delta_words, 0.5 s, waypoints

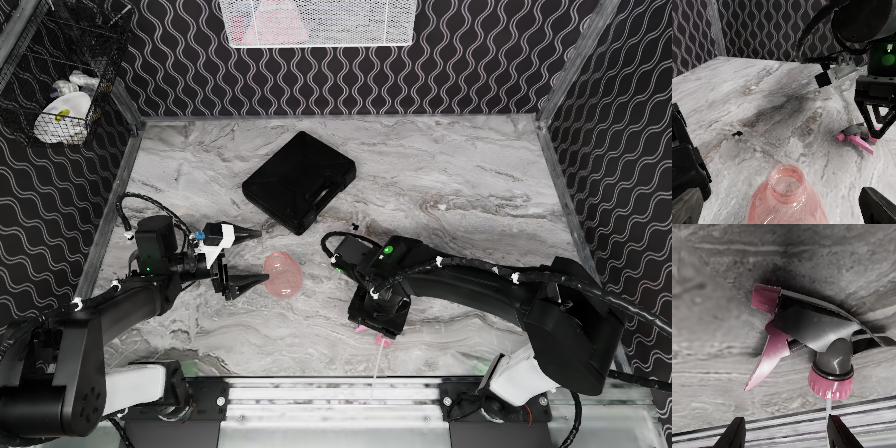R 53 790 229, -12 98 -15, 92 6 -39, 47. L -166 706 346, 96 15 23, 24 -2 -97, 93. Camera 852, -2 86 51, 100 2 0

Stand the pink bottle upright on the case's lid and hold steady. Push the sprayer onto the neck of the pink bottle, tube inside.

R right 18 up 6 near 9 tipnear 2 cw 1 tipright 3 open 1 L down 1 tipaway 0 open 1
